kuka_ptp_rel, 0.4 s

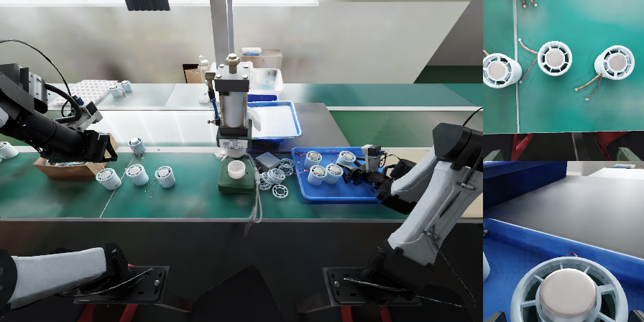R joints -33 128 36 69 -60 -18, 399 -397 31, 86 47 -19, 47 -88 -3, 82. L joints 23 69 71 -70 10 22, 246 385 221, 40 -1 -92, 0 -100 1, 76. Camera -79 11 565, 67 0 -74, 1 -100 0

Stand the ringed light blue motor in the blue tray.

R: PTP_REL {A1 -3.66, A2 -20.88, A3 0.17, A4 -34.38, A5 -0.55, A6 -12.13}
R: GRIP(81.7)
